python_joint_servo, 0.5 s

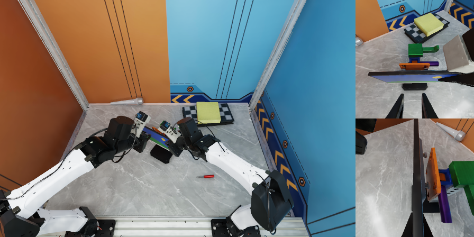R joints 37 84 65 -24 -15 -15, 306 -20 210, 41 64 -65, 85 -53 2, 7. L joints -41 74 70 -34 -6 -4, 302 67 278, 66 -44 -61, -56 -83 0, 24. Camera -126 -66 896, 64 0 -77, 0 -100 0
right.servo_j([0.648, 1.459, 1.138, -0.414, -0.270, -0.256])
right.gripper.move(0.007)
left.servo_j([-0.712, 1.286, 1.224, -0.595, -0.100, -0.071])
left.gripper.move(0.024)

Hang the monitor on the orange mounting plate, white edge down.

right.servo_j([0.629, 1.465, 1.148, -0.423, -0.278, -0.265])
right.gripper.move(0.000)
